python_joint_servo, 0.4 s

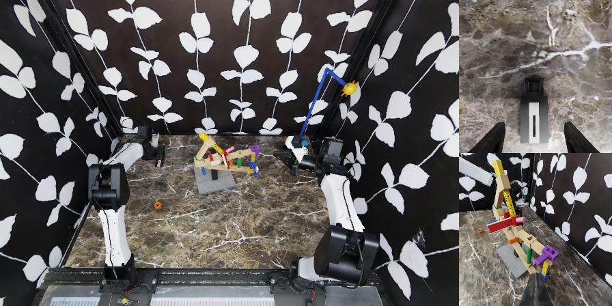R joints -14 82 68 -24 -71 -44, 367 -230 298, 48 86 -19, 88 -46 12, 0. L joints 1 128 102 -34 1 1, 552 314 56, 50 0 -87, -1 -100 0, 62. Camera -118 -48 892, 64 -1 -77, 0 -100 1
right.servo_j([-0.247, 1.427, 1.185, -0.423, -1.247, -0.771])
right.gripper.move(0.000)
left.servo_j([0.010, 2.237, 1.780, -0.588, 0.009, 0.025])
left.gripper.move(0.062)

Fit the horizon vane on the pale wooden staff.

left.servo_j([0.010, 2.308, 1.804, -0.546, 0.010, 0.024])
